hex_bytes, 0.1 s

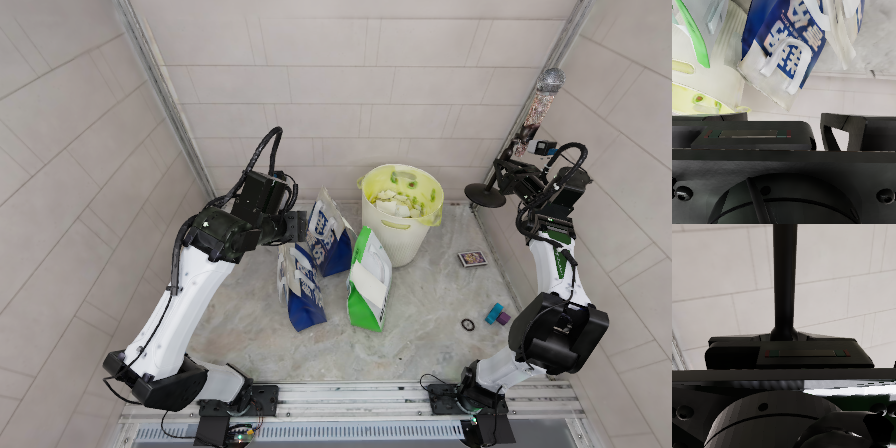R 455 458 620, -27 -3 96, -96 -9 -27, 23. L -103 499 432, 24 69 68, -97 18 16, 66. Camera 899, 1 76 66, 100 -1 0

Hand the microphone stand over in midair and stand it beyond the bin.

8FE77387E87D8067F8FFF82A83A87D71F87A790530
